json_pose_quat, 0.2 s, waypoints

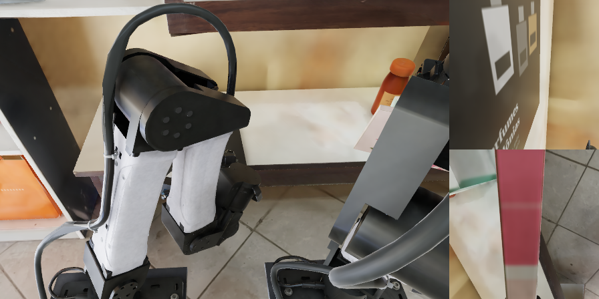R 188 -310 216, 37 -14 -92, -84 36 -40, 11. L 272 15 26, 95 3 -30, 30 -3 95, 85. Camera -176 14 550, 69 -3 -72, -5 -100 -1
{"right": {"position": [0.188, -0.310, 0.216], "rotation": [0.117, -0.541, 0.817, -0.165], "gripper": 0.011}, "left": {"position": [0.272, 0.015, 0.026], "rotation": [0.405, 0.572, 0.567, 0.433], "gripper": 0.085}}

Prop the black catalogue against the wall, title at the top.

{"right": {"rotation": [0.119, -0.543, 0.814, -0.167], "gripper": 0.000}, "left": {"position": [0.279, 0.019, 0.021], "rotation": [0.406, 0.571, 0.577, 0.420], "gripper": 0.084}}
